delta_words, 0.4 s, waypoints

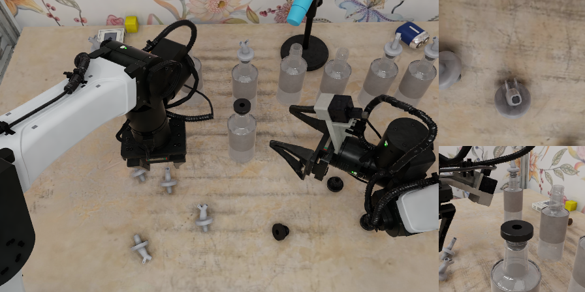R 88 558 377, -87 0 49, 49 -1 87, 74. L -128 618 346, 0 100 0, 100 0 8, 48. Camera 705, -4 85 52, 100 4 0

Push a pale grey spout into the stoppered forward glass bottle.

R right 0 tipaway 0 open 1 L right 3 down 56 away 4 tipaway 1 tipright 1 open 1
